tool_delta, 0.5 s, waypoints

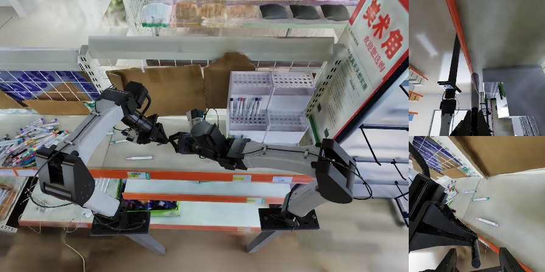R -102 666 421, -74 43 52, 65 66 38, 48. L -149 688 428, 56 83 -6, 12 -1 99, 7. Camera 888, -1 84 54, 100 1 0

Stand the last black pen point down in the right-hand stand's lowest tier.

R506494500501502501501 L495501495497498501493
